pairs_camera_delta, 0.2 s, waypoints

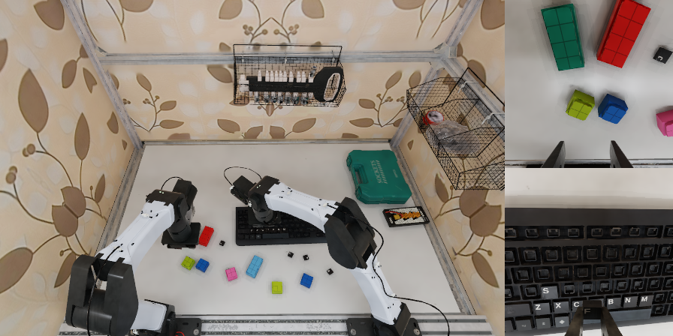R 47 185 942, 11 46 88, 99 -10 -8, 14. L -200 239 840, 1 64 77, 100 -1 -1, 36. Camera 905, -1 -63 -78

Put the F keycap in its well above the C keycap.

R: position x=+2 y=+5 z=+15 rotation rx=+1.0 ry=+2.5 rz=-0.4 grip=-14 | L: position x=+0 y=+0 z=+0 rotation rx=+0.0 ry=-0.1 rz=+0.0 grip=-1
